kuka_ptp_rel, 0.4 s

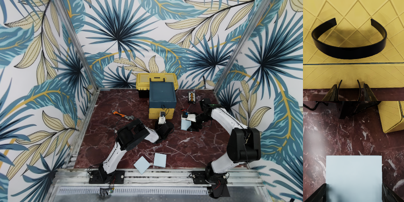R joints 3 91 65 -56 -27 -76, 301 -213 103, 10 46 -88, 98 -18 2, 74. L joints -55 126 64 31 -50 -25, 387 -31 37, 94 -2 -35, -2 -100 -1, 36. Camera -131 63 877, 64 -2 -77, 0 -100 2

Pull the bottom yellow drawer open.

R: GRIP(55.7)
L: PTP_REL {A1 -2.83, A2 -1.88, A3 -3.22, A4 -1.08, A5 -3.90, A6 -3.88}
L: GRIP(20.4)
